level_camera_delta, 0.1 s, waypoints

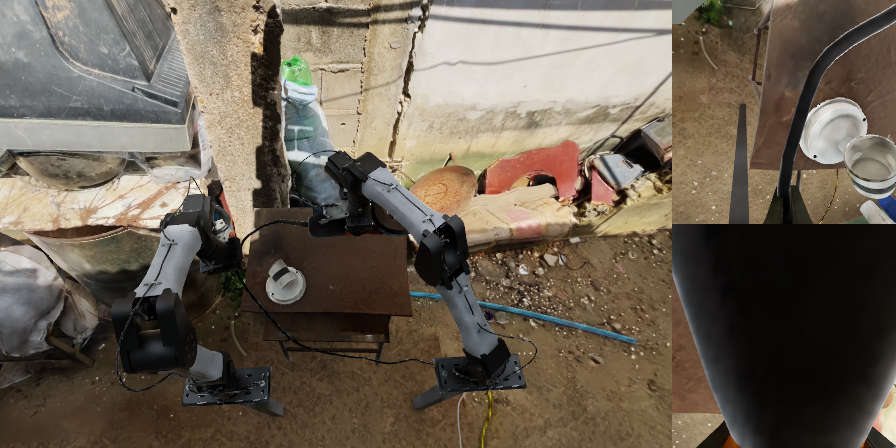R 40 871 519, -2 100 4, -9 -5 100, 57. L -270 865 393, 24 97 8, 95 -25 19, 7. Camera 983, -2 86 51, 100 2 0

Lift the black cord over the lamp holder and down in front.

R520460510509485504459 L530440470501500500493
